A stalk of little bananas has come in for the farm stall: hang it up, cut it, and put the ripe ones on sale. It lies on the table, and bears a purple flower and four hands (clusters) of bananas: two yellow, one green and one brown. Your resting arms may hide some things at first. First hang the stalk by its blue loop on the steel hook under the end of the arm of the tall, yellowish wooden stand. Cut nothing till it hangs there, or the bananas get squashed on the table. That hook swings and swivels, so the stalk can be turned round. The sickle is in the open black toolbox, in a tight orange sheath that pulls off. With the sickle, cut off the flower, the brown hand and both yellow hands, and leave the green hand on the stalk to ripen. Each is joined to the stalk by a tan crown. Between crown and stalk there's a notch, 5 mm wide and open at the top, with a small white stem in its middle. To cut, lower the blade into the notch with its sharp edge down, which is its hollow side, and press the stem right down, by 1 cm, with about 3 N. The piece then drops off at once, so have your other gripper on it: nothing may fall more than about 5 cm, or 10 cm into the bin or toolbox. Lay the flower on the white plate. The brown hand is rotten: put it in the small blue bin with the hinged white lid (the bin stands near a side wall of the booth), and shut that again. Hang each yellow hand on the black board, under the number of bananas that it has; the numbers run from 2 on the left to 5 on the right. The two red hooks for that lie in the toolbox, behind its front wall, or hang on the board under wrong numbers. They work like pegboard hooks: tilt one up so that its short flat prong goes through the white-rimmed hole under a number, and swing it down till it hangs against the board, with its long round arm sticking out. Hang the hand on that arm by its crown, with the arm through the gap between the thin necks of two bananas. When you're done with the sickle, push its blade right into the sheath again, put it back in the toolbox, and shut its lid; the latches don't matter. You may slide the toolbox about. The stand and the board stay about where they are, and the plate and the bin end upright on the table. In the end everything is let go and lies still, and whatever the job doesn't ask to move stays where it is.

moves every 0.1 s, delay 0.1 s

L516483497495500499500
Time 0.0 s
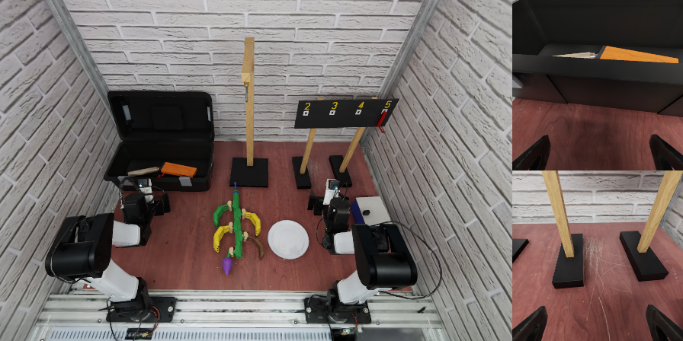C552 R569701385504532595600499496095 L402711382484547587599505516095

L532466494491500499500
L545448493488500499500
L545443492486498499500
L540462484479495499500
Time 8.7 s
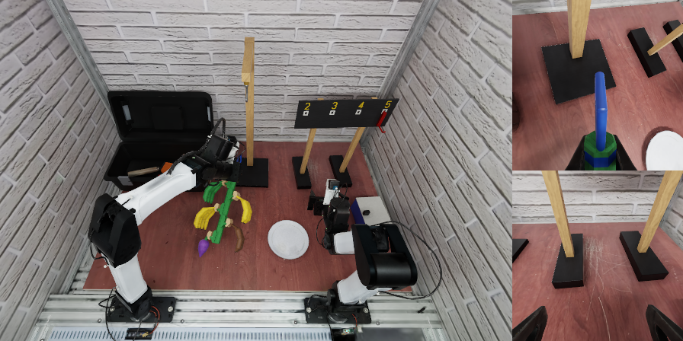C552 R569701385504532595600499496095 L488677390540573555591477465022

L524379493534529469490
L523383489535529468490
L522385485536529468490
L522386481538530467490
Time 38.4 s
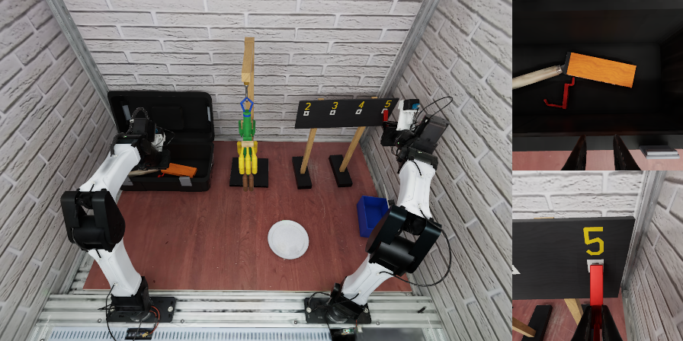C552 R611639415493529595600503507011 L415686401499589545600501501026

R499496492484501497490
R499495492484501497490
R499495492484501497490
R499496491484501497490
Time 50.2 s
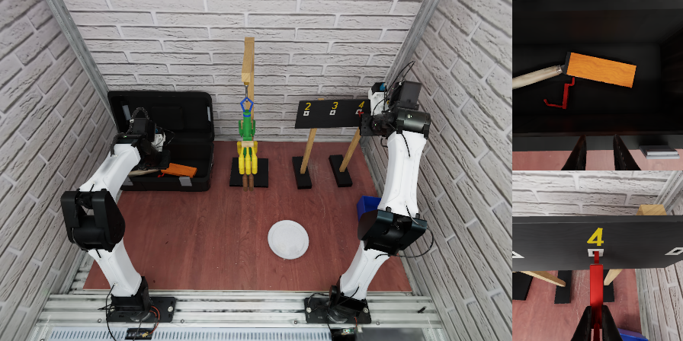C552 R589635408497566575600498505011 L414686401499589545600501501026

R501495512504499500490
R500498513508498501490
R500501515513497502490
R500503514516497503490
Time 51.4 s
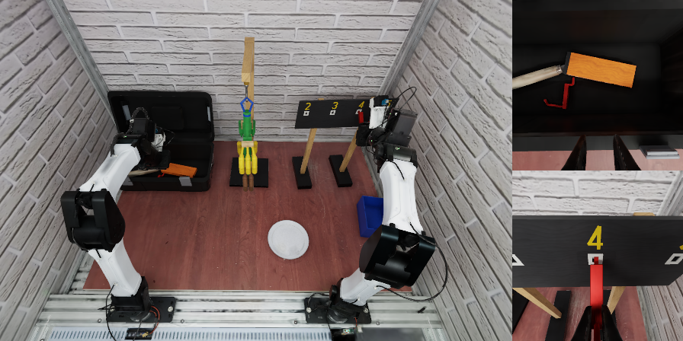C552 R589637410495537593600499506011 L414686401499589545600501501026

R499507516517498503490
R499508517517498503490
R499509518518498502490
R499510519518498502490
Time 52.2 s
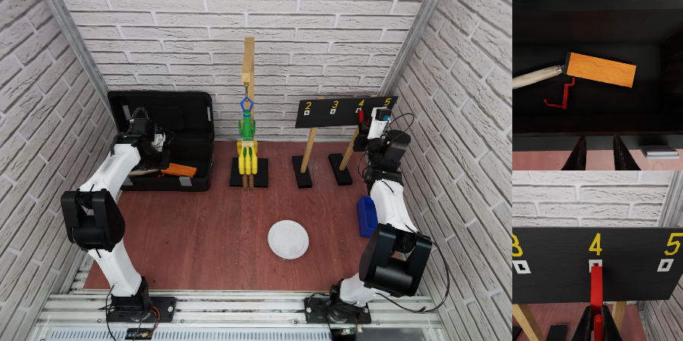C552 R590637412494503600600499506011 L414686401499589545600501501026

R496516517515498503490
R495517516514498503490
R495519515513499504490
R494519514508499504490
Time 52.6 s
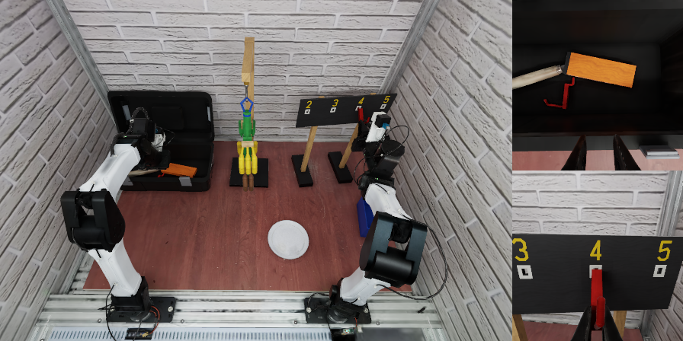C552 R590637415493485599600498507011 L414686401499589545600501501026

R494519512503499503490
R494519511498499503490
R494520510496499503490
R494520510496499503490
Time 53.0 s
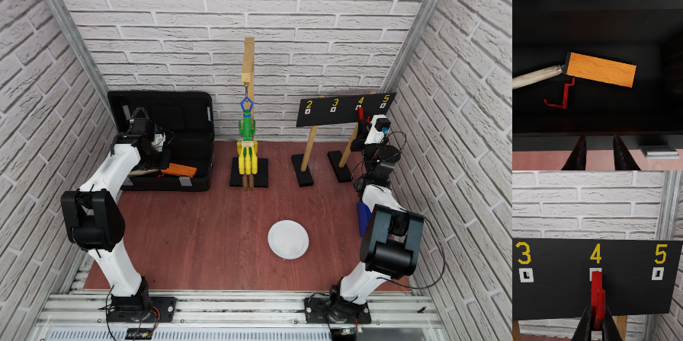C552 R590637416493477597600498507011 L414686401499589545600501501026

R494520510496499502490
R493520510496499502490
R493520510496499502490
R493520510496499502490
R494520510496499502490
R494520510496499502490
R494520510496499502490
R494520510495499502490
R500500500500500500490
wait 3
R500500501498499500490
R500500500496498500490
R501499501495497500490
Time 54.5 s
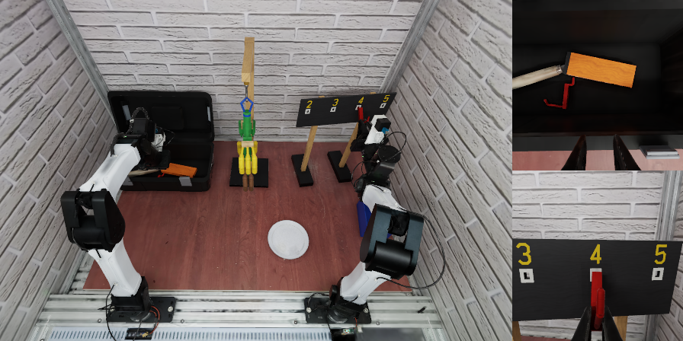C552 R590637415493476597600499507011 L414686401499589545600501501026

R500498501493496501490
R499498501493495501490
R499498501492495501490
R499499500492495501490
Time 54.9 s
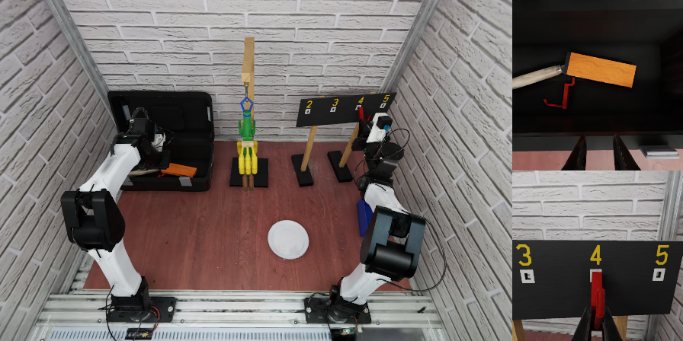C552 R591636416490480598600499510011 L414686401499589545600501501026

R499499499491495501490
R499499499491495500490
R499499499491496500490
R499499499491497499490
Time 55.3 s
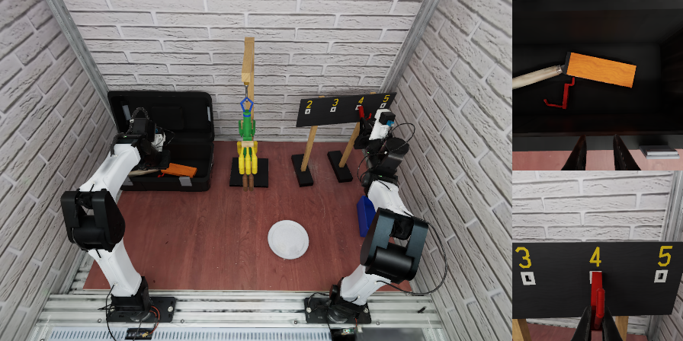C552 R591635416488486598599501513011 L414686401499589545600501501026

R498500498490498499490
R499499498490499498490
R499499498490499498490
R499500498491499497490
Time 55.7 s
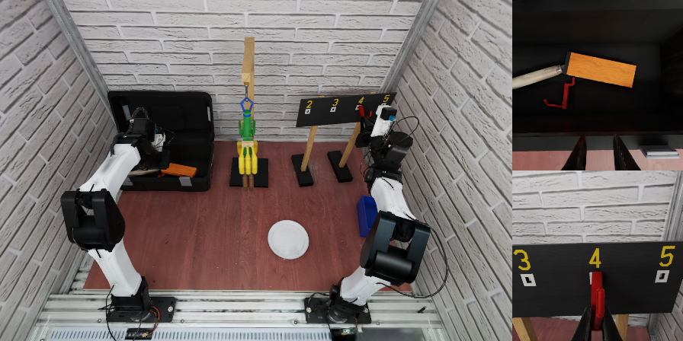C552 R591634416487493599599502513011 L414686401499589545600501501026

R499500498491498497490
R499501497492498498490
R499501497494498498490
R499502496496499498490
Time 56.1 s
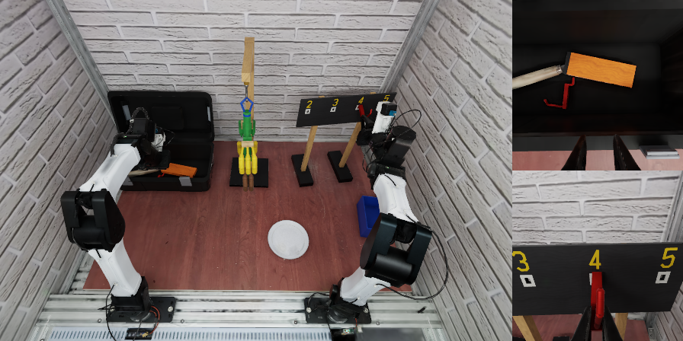C552 R591633416487499599599502513011 L414686401499589545600501501026

R499501497497499498490
R499501497
R499501497
R499501497
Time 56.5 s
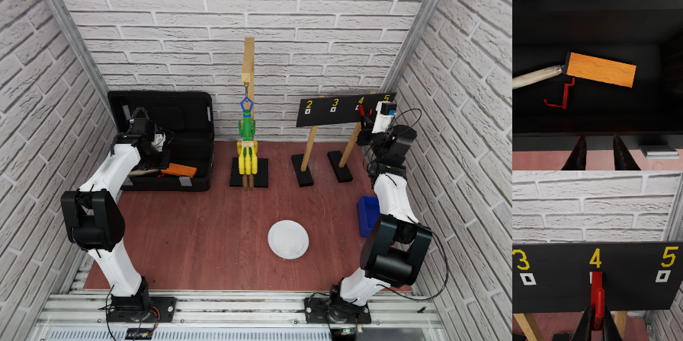C552 R591633416487501599599502513011 L414686401499589545600501501026

R499502498
hold
hold
hold
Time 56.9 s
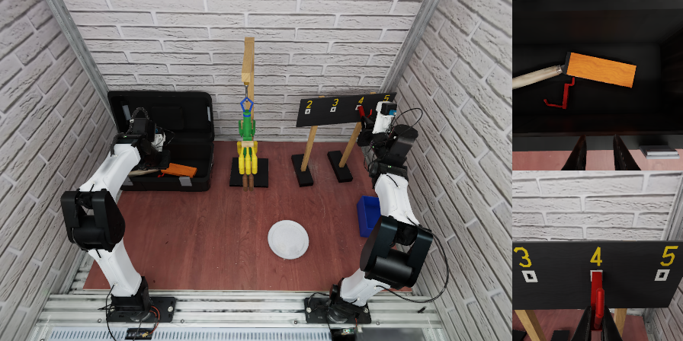C552 R591633415486502599599501514011 L414686401499589545600501501026

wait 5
R499500502
R499500503500499501490
R500500504
R500500504
R499500504
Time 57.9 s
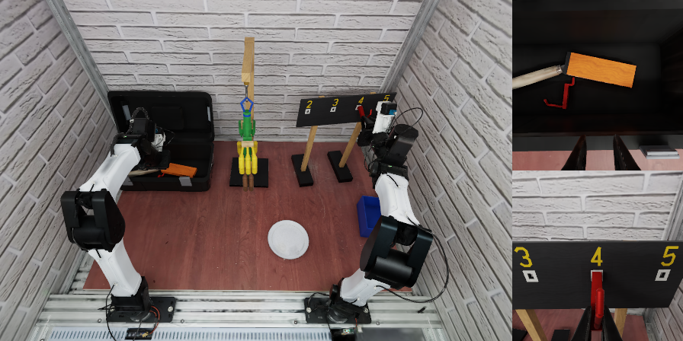C552 R591633415486503599599501514011 L414686401499589545600501501026

R500500504
R500501505504499501490
R500502505507499501490
R499504505509499502490
R500507504510499502490
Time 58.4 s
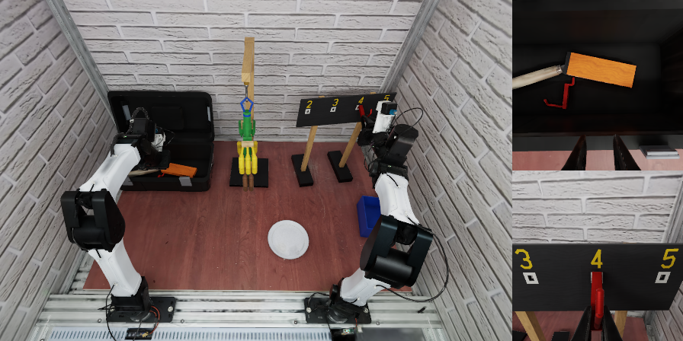C552 R591633416485500599599501515011 L414686401499589545600501501026

R500507504511499503490
R501507504511499503490
R500507504512499503490
R500506503512500503490
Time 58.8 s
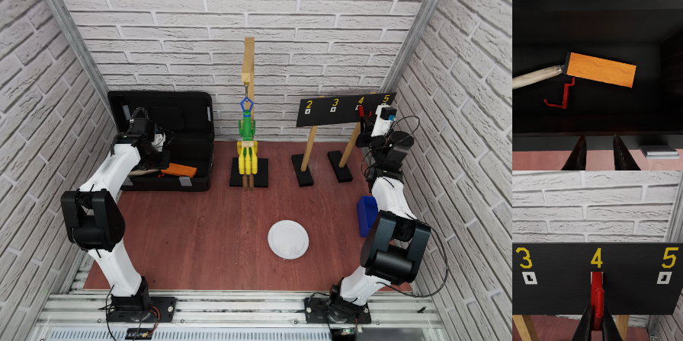C552 R591634416485491598599501515011 L414686401499589545600501501026

R501505502512500503490
R501505502512501503490
R500505502512501503490
R500506502512501503490
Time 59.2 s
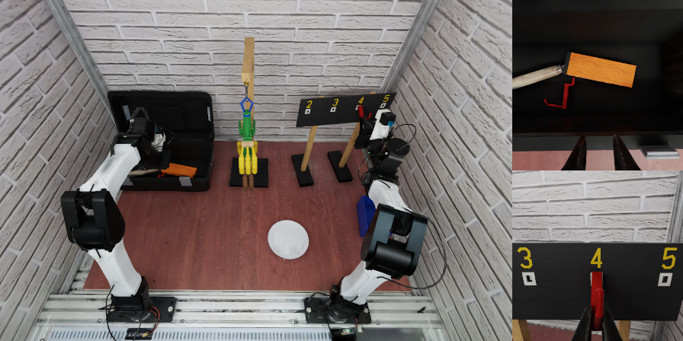C552 R591635417484481597599500516011 L414686401499589545600501501026

R500506502511501503490
R500506502511501503490
R500506502511501504490
R500506502512502504490
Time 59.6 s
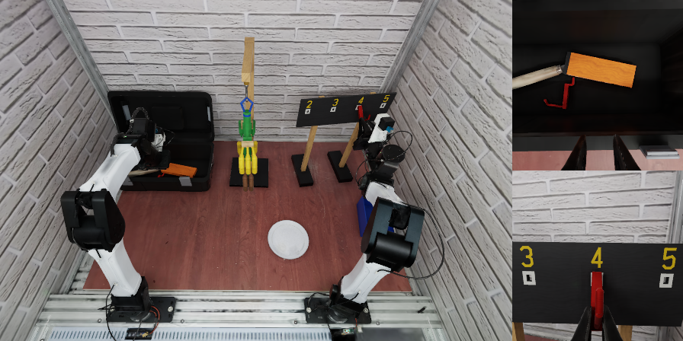C552 R591636418483472595598499517011 L414686401499589545600501501026

R500506502512502505490
R500506502512502505490
R499505502512502505490
R499505502512502505490
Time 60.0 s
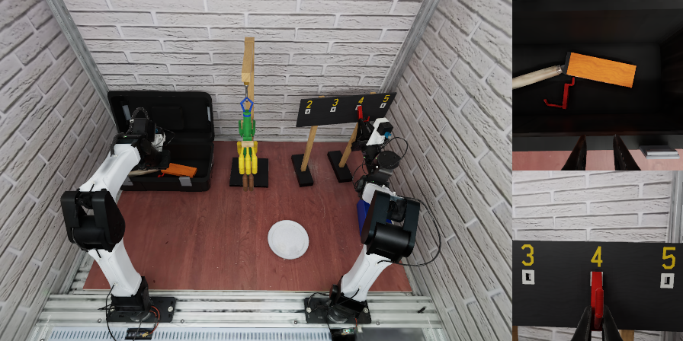C552 R591638418483463591598499518011 L414686401499589545600501501026

R499505502511502505490
R500504502511502505490
R500503502508501505490
R500502501506501504490
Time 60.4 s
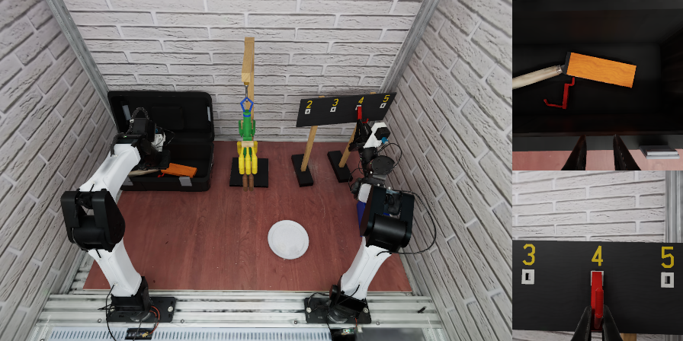C552 R590639419484454587599499517011 L414686401499589545600501501026

R500501501503501504490
R501501501502501503490
R501501501502501503490
R501502501502501503490
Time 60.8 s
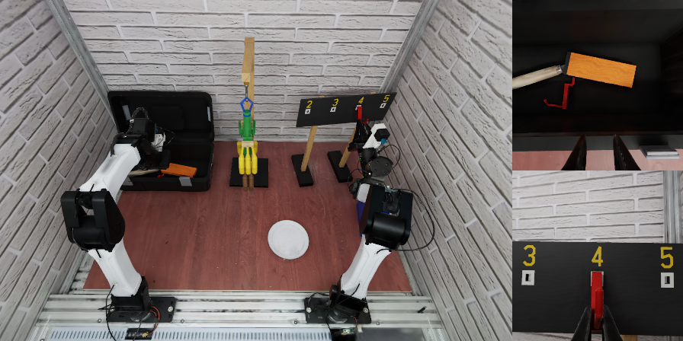C552 R590639419485452586599499517011 L414686401499589545600501501026

R501502501502501503490
hold
hold
hold
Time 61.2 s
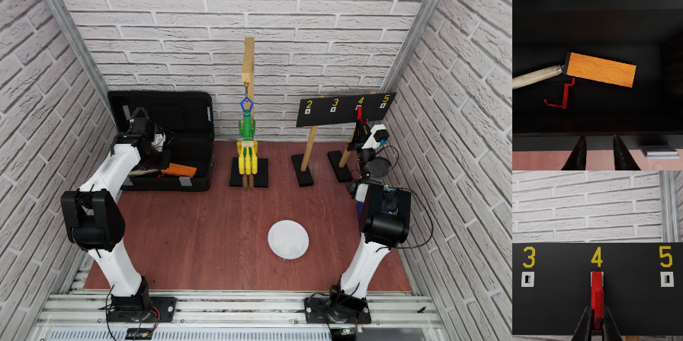C552 R590639419486450585599501516011 L414686401499589545600501501026

hold
hold
R501501500499500500518
R501501500499500500518
R500501500499500500514
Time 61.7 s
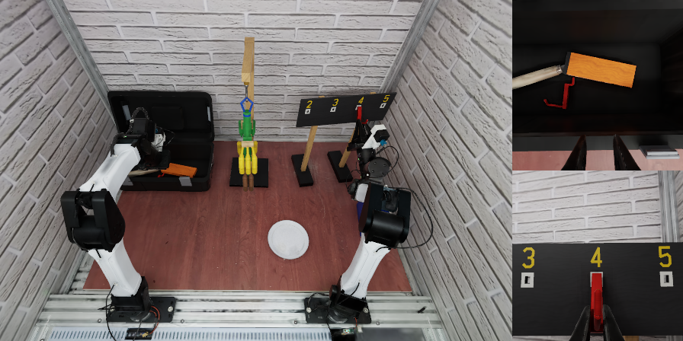C552 R590639419487449585599502516020 L414686401499589545600501501026

hold
hold
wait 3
R500503503496500499500
R499505506493501499500
